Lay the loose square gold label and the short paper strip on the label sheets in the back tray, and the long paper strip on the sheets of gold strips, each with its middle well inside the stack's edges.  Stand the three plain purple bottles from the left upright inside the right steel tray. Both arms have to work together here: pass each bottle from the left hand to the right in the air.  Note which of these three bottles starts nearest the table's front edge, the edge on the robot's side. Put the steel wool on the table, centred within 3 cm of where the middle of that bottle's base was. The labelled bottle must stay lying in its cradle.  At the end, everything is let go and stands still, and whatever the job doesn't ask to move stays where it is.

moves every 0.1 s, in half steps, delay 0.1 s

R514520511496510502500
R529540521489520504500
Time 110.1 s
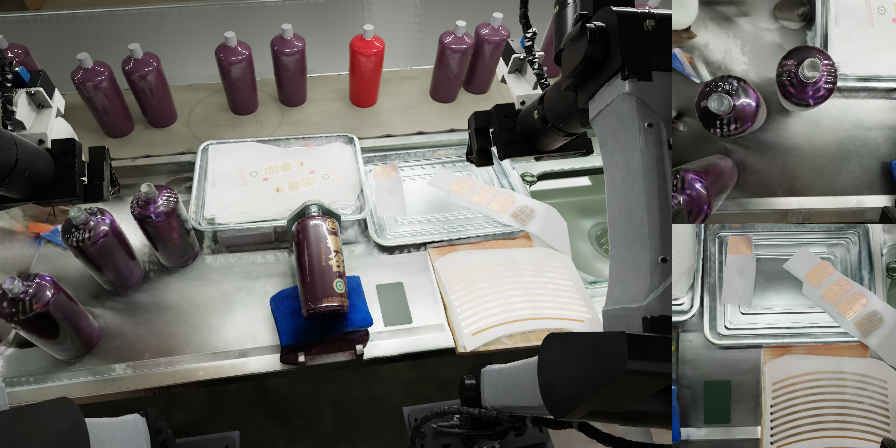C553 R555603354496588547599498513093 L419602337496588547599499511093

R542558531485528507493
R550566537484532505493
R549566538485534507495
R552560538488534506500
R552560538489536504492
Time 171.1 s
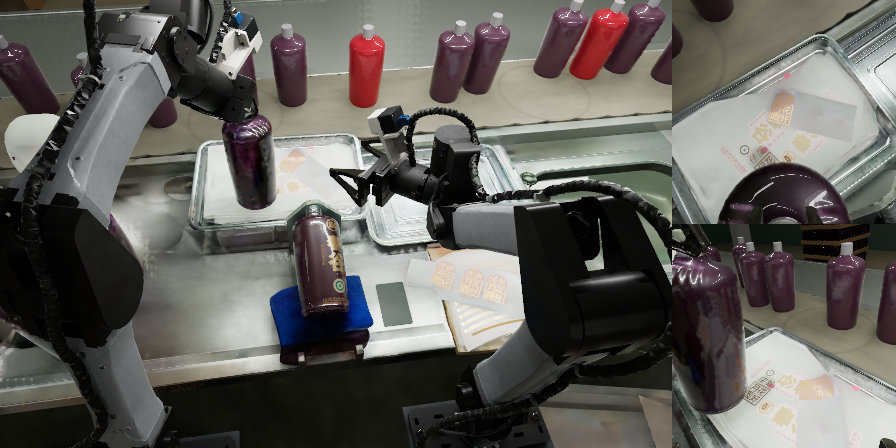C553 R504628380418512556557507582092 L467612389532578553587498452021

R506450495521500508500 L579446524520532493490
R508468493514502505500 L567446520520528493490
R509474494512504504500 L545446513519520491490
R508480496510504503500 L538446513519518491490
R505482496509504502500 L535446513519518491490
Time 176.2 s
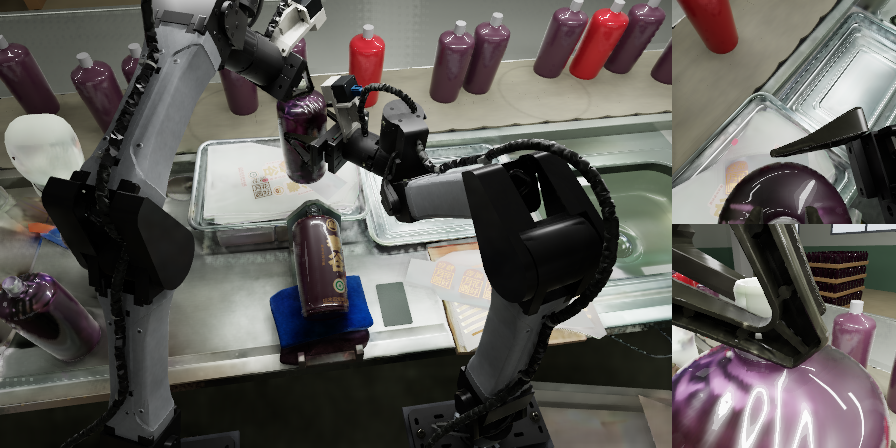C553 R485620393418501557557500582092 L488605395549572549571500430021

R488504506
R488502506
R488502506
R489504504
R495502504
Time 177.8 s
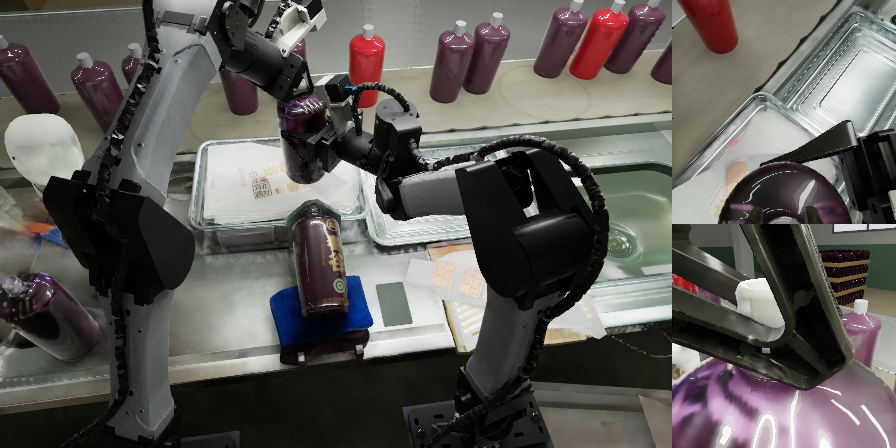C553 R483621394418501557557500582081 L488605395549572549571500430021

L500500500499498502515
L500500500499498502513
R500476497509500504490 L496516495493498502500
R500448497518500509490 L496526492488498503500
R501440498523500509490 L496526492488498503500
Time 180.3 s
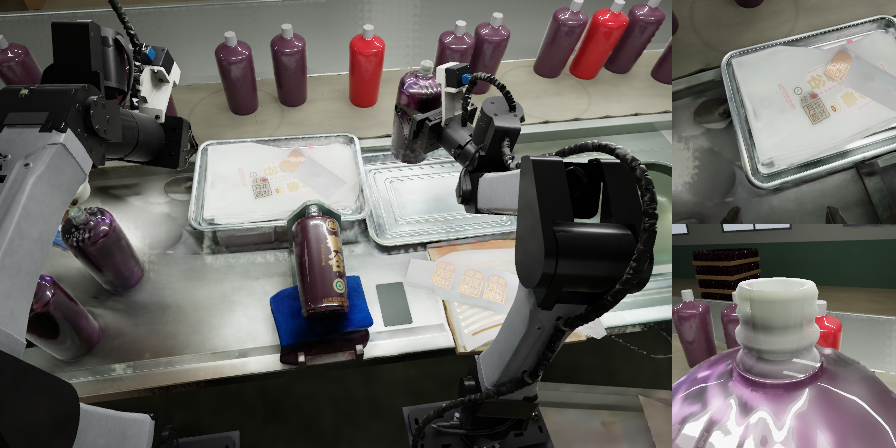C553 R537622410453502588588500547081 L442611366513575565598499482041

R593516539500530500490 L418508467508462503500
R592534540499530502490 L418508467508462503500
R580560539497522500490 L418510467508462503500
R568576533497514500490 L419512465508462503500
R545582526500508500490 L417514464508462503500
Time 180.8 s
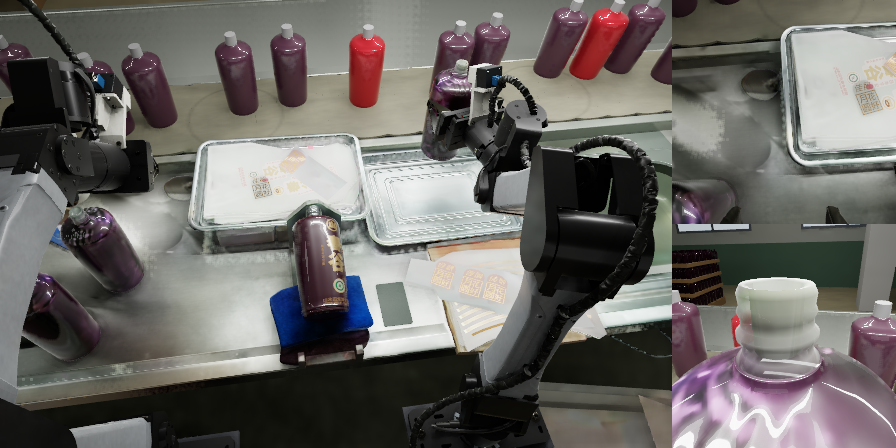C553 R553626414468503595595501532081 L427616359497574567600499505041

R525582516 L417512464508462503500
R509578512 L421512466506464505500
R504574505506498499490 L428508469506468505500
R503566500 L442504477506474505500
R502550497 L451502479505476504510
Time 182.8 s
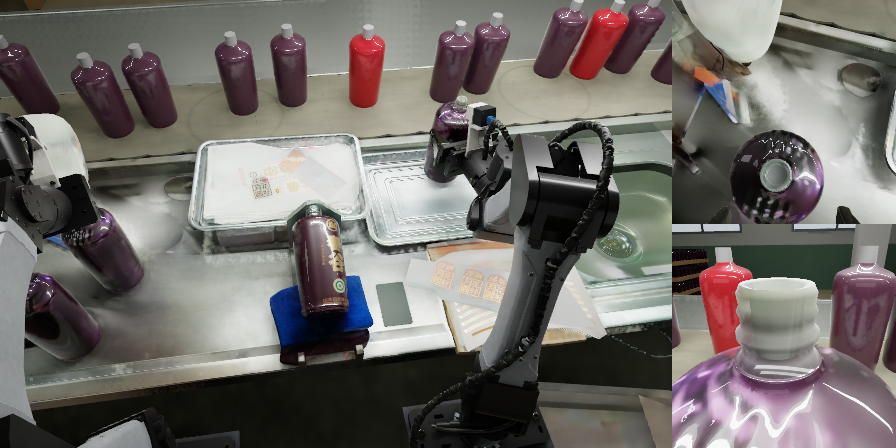C553 R557645418470499596595499530081 L403622347472572563591500540051

R502532497493500502490
R502522497
R502510497
R501504498
R501506498
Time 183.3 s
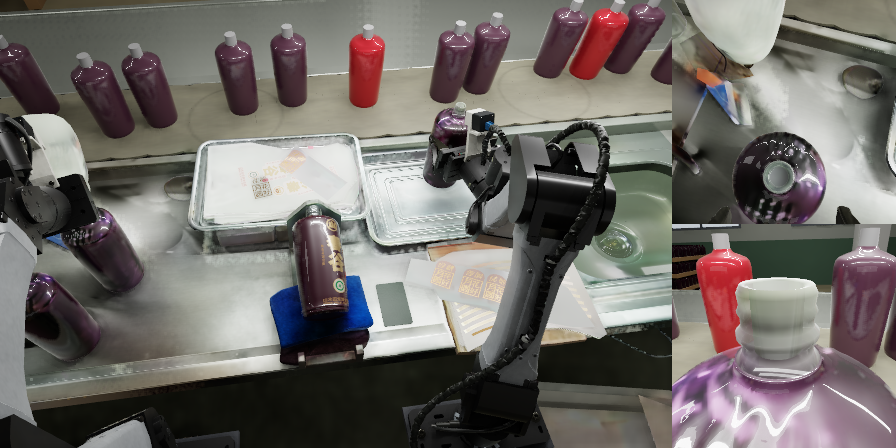C553 R558648417471501596596500530081 L403622347472572564591500541051

R500504500
R500504500
R500504500
R500504500
R500504500
R500504500
R500504500
R500504500
R500504500498500499514
R500504500498500499513
R500504500498500499512
R500516500492500501500
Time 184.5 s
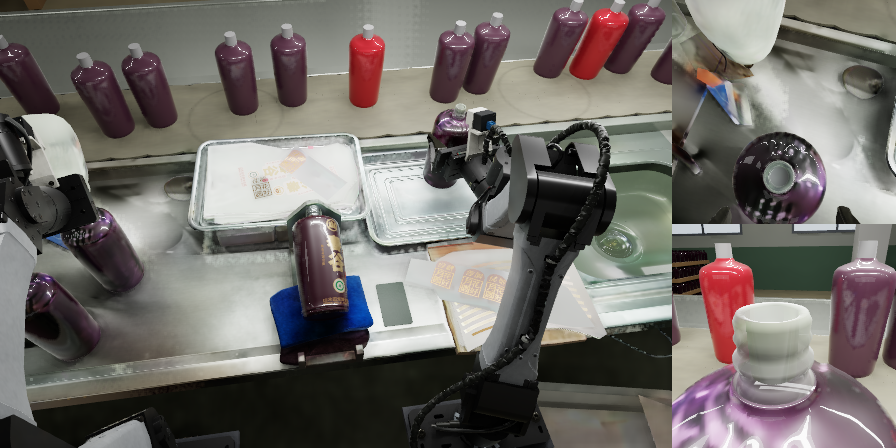C553 R558646417470498595595498530092 L403622347472572564591500541051

R500524500489500502500
R500524500489500502500
R508508476489500502500
R516490452492500501500
R521468431494500501500
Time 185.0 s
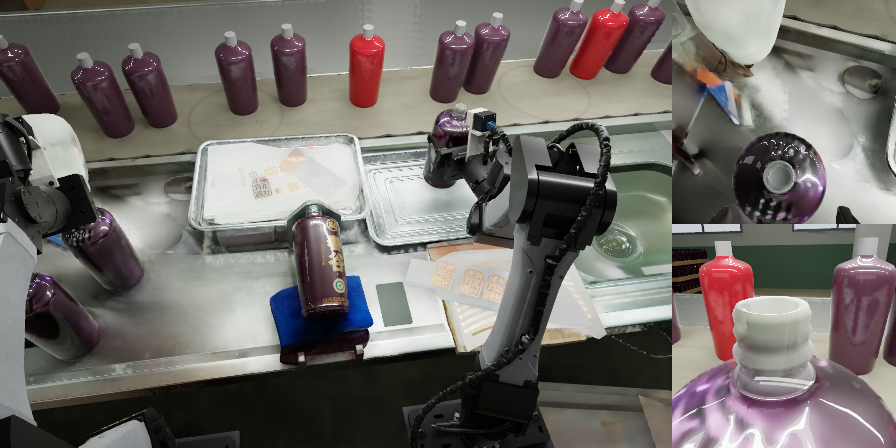C553 R558648416470500595595500530092 L403622347472572564591500541051

R520448425
R514444423
R510454423
R494462424494494501500
R480464426494492501500
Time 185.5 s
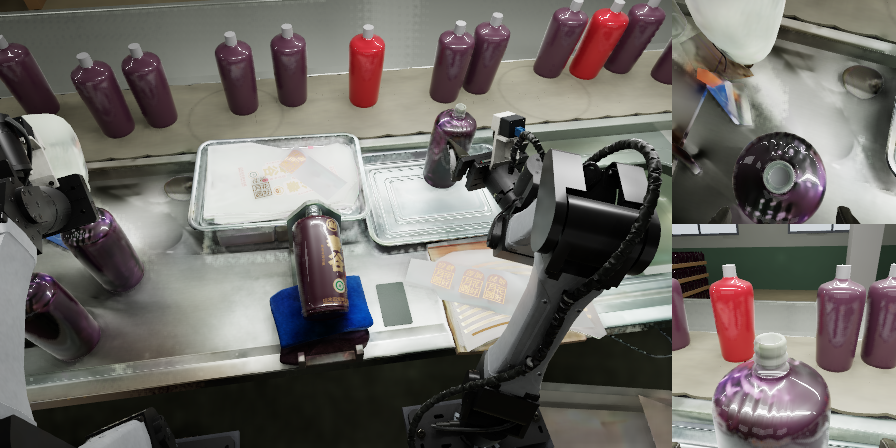C553 R564637401472499596596499528092 L403622347472572564591500541051

R453472436494482501500
R436480445493472502500
R420494461492468501500
R407502468489466502500
R397504471490466503500
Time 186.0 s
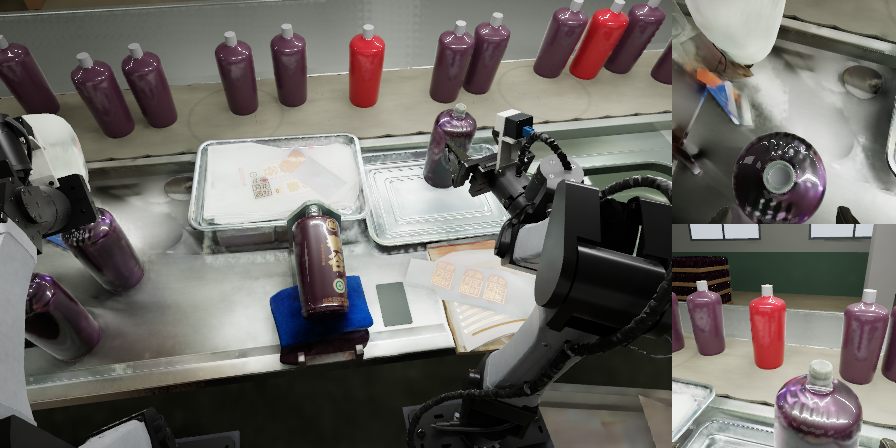C553 R556627391462498592592498538092 L403622347471572564591500541051

R394502472492466501500
R399500472492468501500 L496512505
R401498472493468500500 L493524510
R403496473493470500500 L488534516500498500500
R402494475494470501500 L486536522
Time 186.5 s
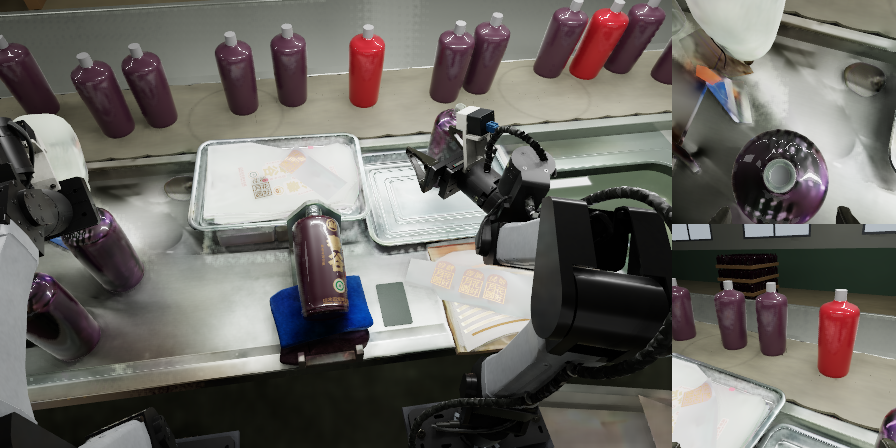C553 R537625387443500582582499557092 L403624347472572563591500541051

R403490476496470499500 L483536530
R405484477498470499500 L482534531
R413480480498472499500 L484526528
R423480483500476500500 L487518525
R435484484500480500500 L489512522
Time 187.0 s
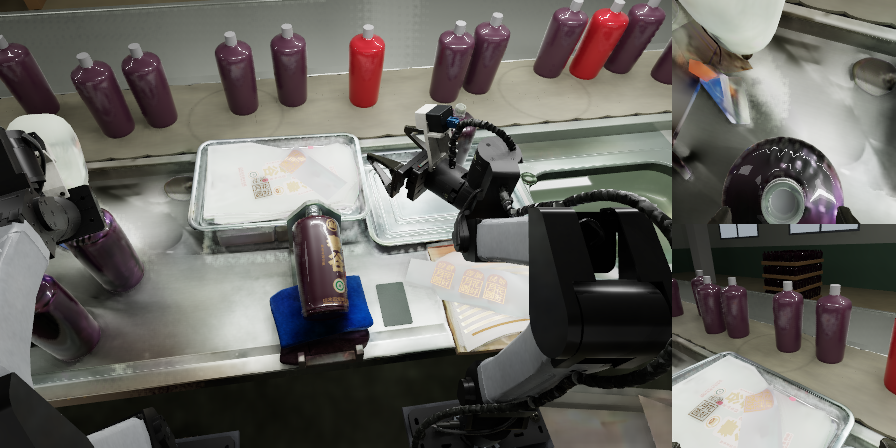C553 R519623383428501570570500572092 L401631350472573562591500542051

R457490488498486499500 L491508518
R463494490498488499500 L491510516
R467494491498488499500 L492510514
R463492490500488500500 L493512512
R466494489500488500500 L494512511
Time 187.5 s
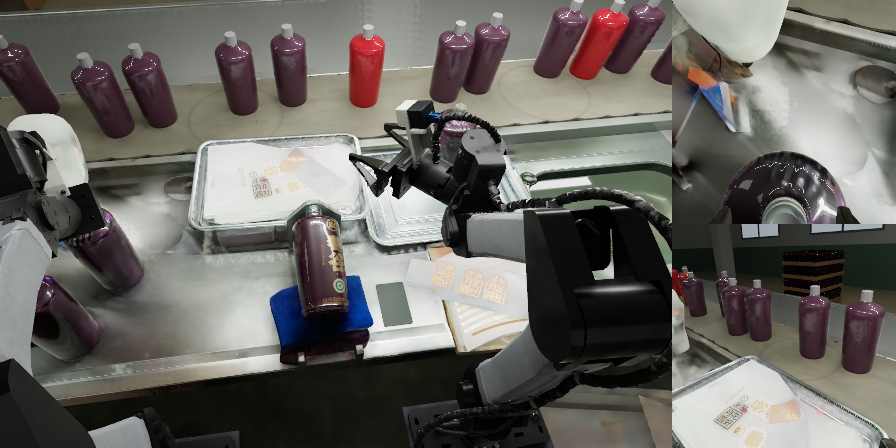C553 R512621382423501563563500577092 L400632352471572563591500542051

R469496492498490499500 L496512509
R470496493498492499500 L494512511
R472498494498492499500 L494512511
R470500493498492499500 L494512511
R478500496498494499500 L496510509
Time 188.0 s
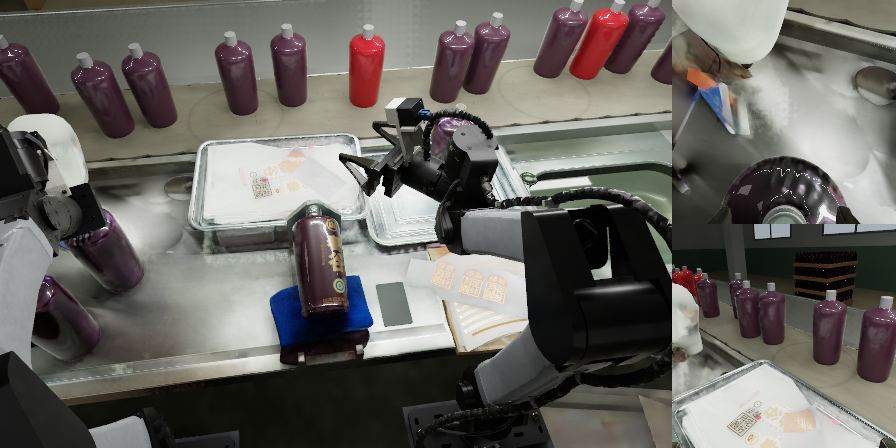C553 R508620380420500560560500580092 L399633353471572563591500542051

R482502497 L497508508
R488504499 L498508506
R490506497 L498508506
R490504497 L498508506
R490504497 L499506504
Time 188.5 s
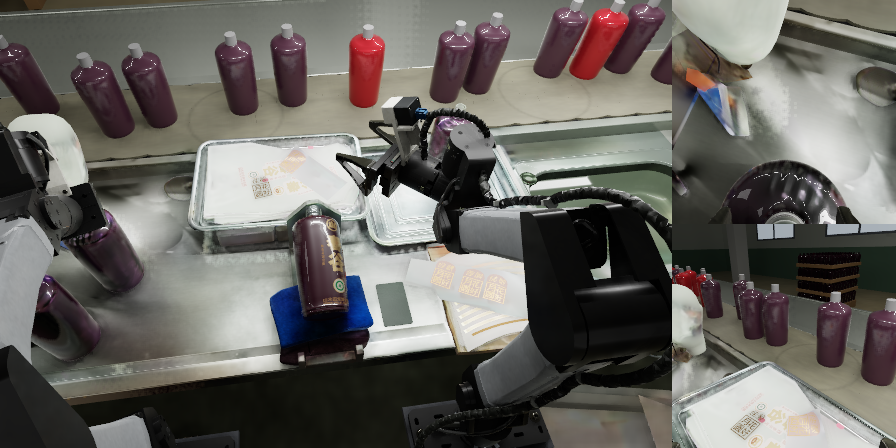C553 R507620380419500559559500581092 L399633354471572563591500542051

R491504498
R494502501
hold
hold
hold
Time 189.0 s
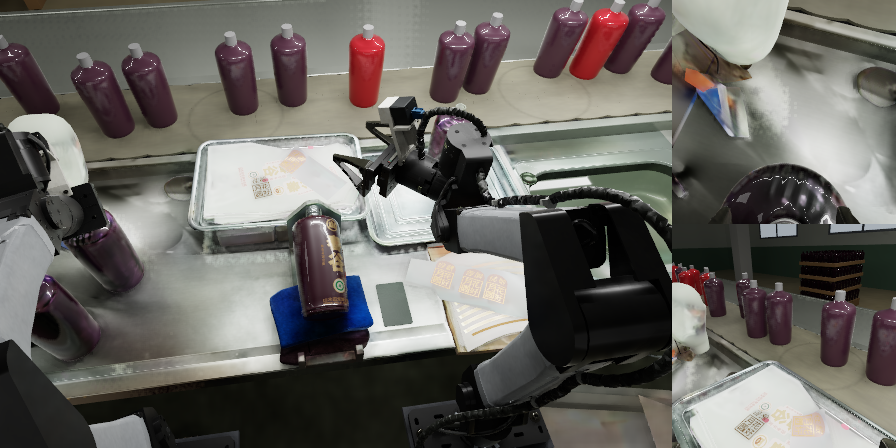C553 R505620380418501558558500582092 L399634354471572563591500542051

hold
hold
hold
hold
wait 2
L500500500500500500460
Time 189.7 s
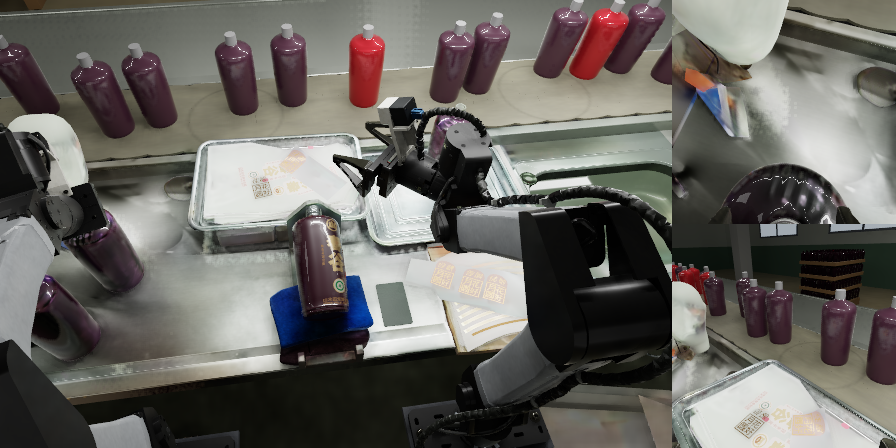C553 R505620380418501558558500582092 L399634354471572563591500542051

L498500499500498500460
L500500500500500500466
L501500498498500499478
L501500498498500499479
L501500498500500500479
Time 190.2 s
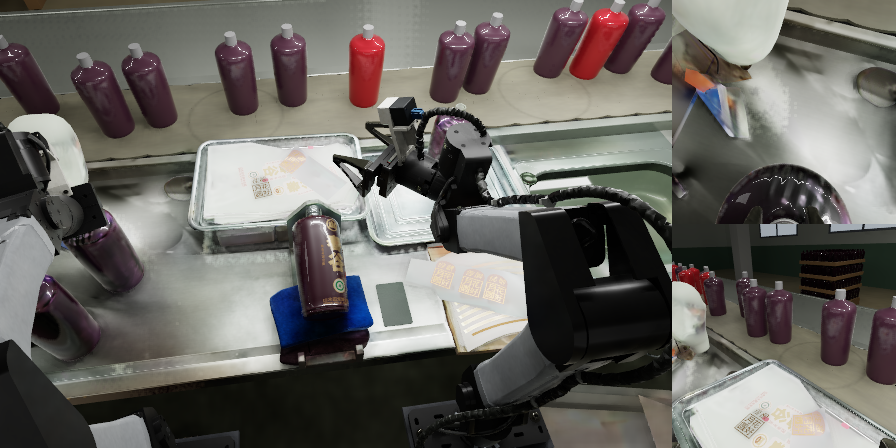C553 R505620380418501558558500582092 L399634354471572563591500542022

L501456498
L500412500
L514376511
L524342528509504504490
L540352547515516506490
L553380549515530506490
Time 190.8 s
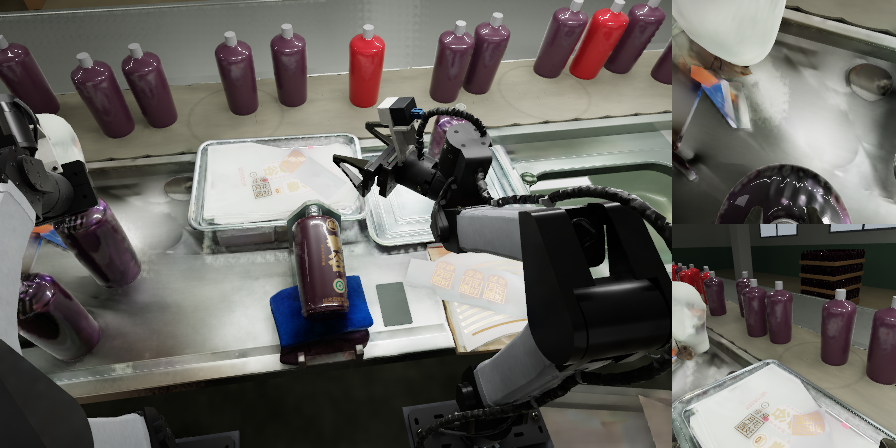C553 R505620380418501558558500582092 L401622355473576559591500541021

L562422551509536504490
L571444552508540503490
L578446560512542504490
L579436565518542506490
L576426569522542507490
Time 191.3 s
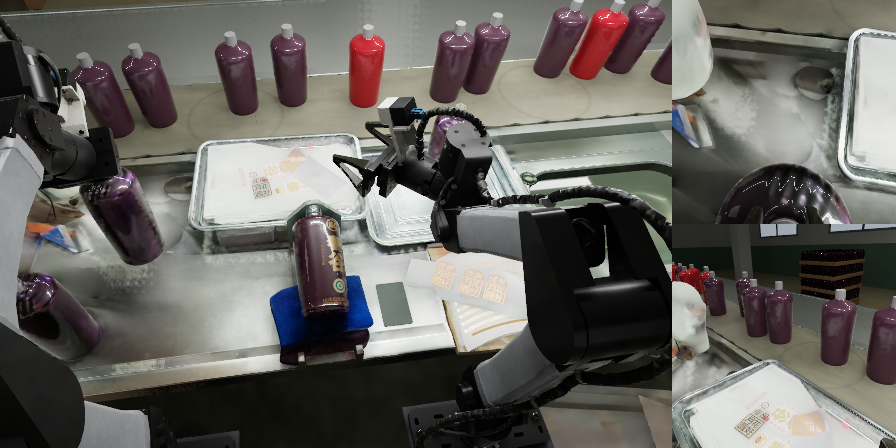C553 R505620380418501558558500582092 L414617363487579560598499522021

L577422571524542505490
L577424571525542503490
L579426568523542502490
L584430562523544502490
L588430560522544501490
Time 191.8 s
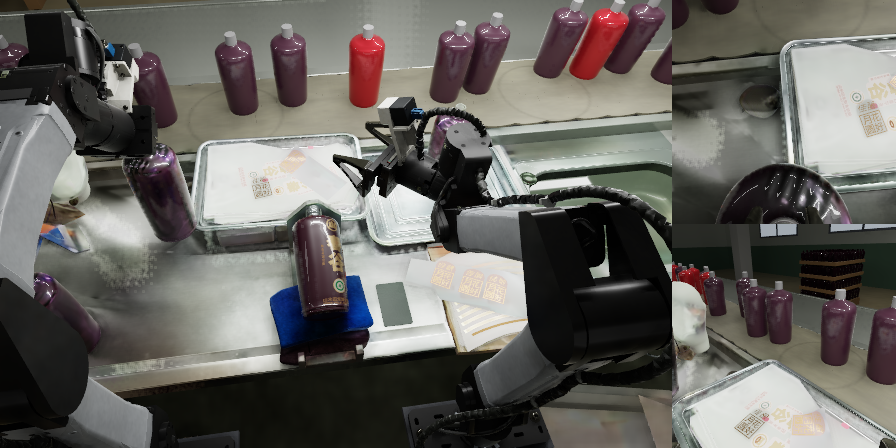C553 R505620380418501558558500582092 L429614374502579562600499499021

L591432555522544501490
L592432553523542499490
L594434547523540499490
L595436543524540498490
L596436541522540497490
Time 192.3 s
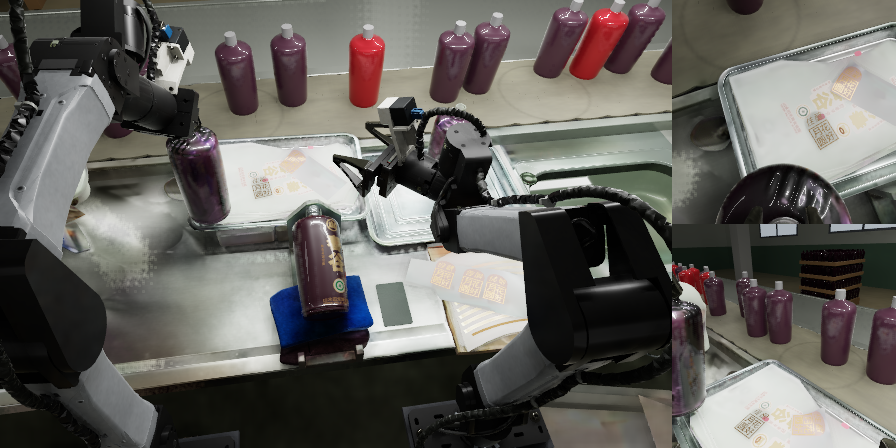C553 R505620380418501558558500582092 L445613382516579559597498476021

L598436540522540497490
L599436538522540497490
L602438533524540495490
L602440530522540494490
L603440529520540493490
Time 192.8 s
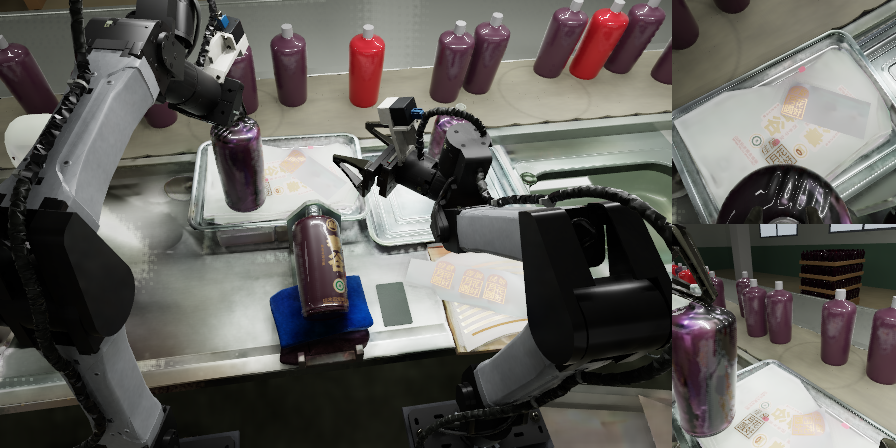C553 R505620380418501558558500582092 L462613388529578555590498456021

L597438527520538493490
L587440524520534493490
L574440517520530493490
L550442510519522491490
L544442508519520491490
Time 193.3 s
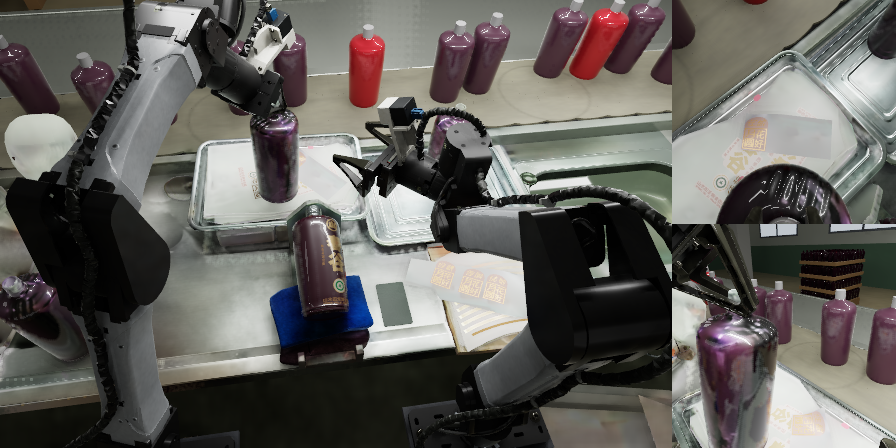C553 R505620380418501558558500582092 L477613393538578549581497441021

L541442508519518491490
L544440510520520493490
L544440510520520493490
L541442508519518491490
L538442506519516491490
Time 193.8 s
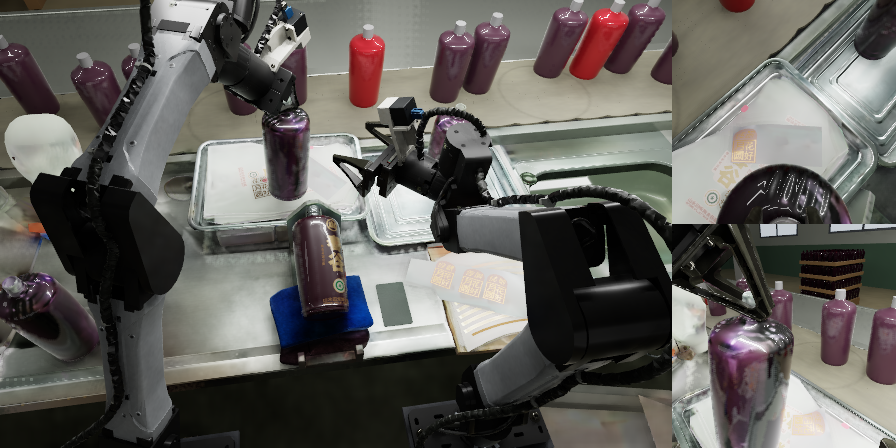C553 R505620380418501558558500582092 L482613394541578547577497437021

L538444506517516490490
L538444506517518490490
L534442505518516489490
L526444502520514490490
L521444498517512490490
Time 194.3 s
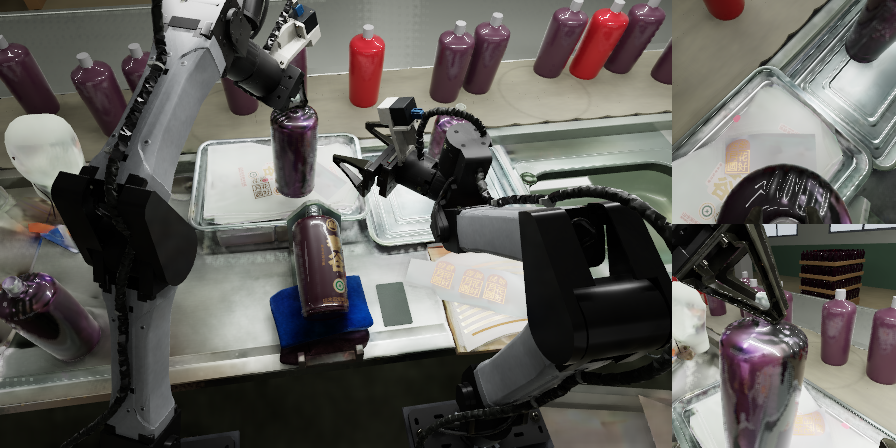C553 R505620380418501558558500582092 L485612395543578545575497434021

L520444500519510491490
L520444500519510491490
L520442503520510490490
L519444501520510490490
L515446503519506491490
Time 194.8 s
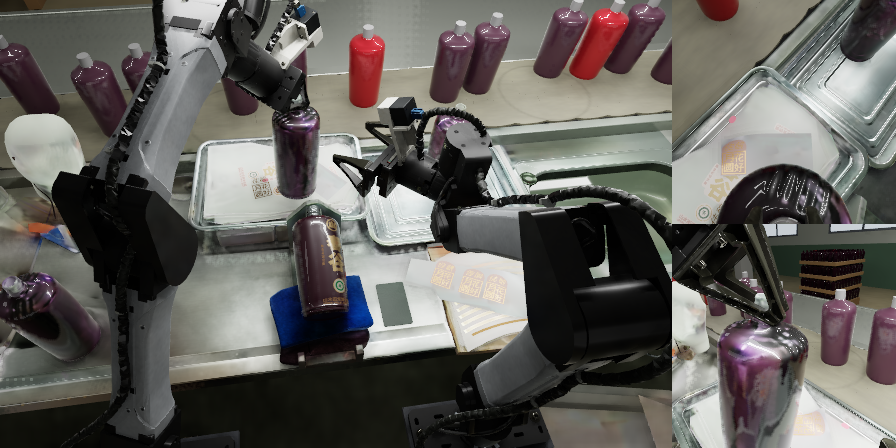C553 R505620380418501558558500582092 L486612395545578544573497432021

L509452504516504495490
L503458500514502495490
L498466499510500497490
L497482498
hold
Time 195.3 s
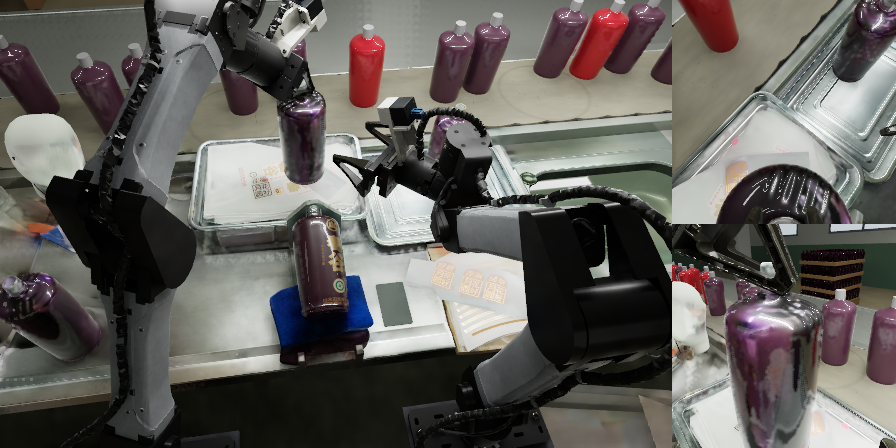C553 R505620380418501558558500582092 L488605395549572549571500430021

L496510502
L498512503
L498512503
L498512503
L498510503
L498510503
L499510502
L499510502
L499510502
R474502511 L496510502
R448502524 L496510502
R429504535 L499510502
R436504543 L500510500
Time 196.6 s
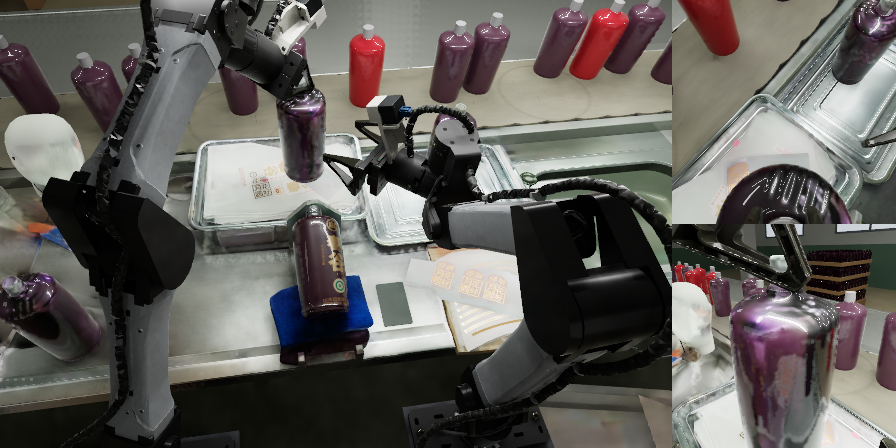C553 R499620381416501555555500584092 L488604395549572550571500430021

R464502536500508500500 L499510502
R474500535500508500500 L499510502
R478500533500508500500 L500508500
R472502534500506500500 L500508500
R481506523498506499500 L500508500
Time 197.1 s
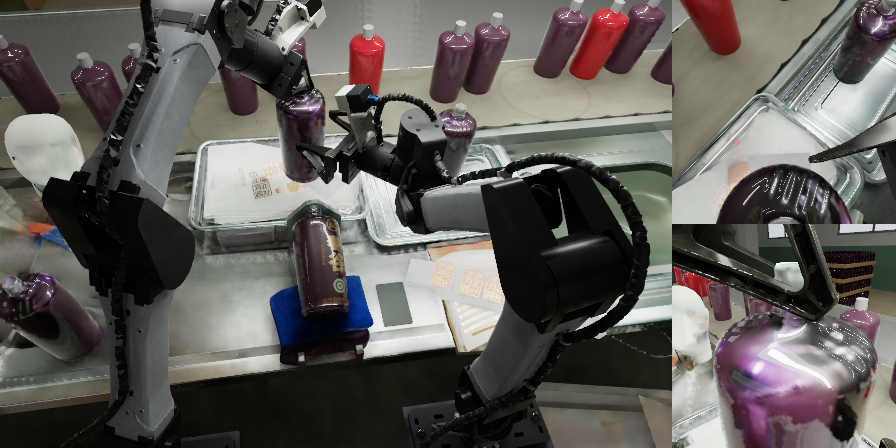C553 R490620387416501555555499584092 L488604395548572550571500430021

R486508519497506500500 L500508500
R489506519497506500500 L500508500
R487506521497506500500 L500504500
R489506519
R490506517
